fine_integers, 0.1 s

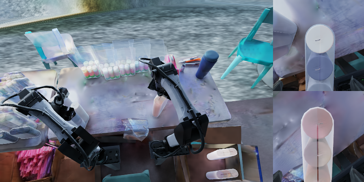R 259 -177 229, 17 -17 -97, -65 -76 2, 91. L 200 339 232, 31 -13 -94, -34 -94 2, 91. Camera -148 -11 941, 52 -3 -85, -10 -99 -3
25854,-17651,22941,28336,-10450,3423,9115,19995,33917,23163,29809,-5182,5058,9068

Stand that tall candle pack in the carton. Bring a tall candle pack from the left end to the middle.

26826,-18450,22087,28393,-10386,3316,9180,20749,33441,22147,29794,-5257,5030,9180
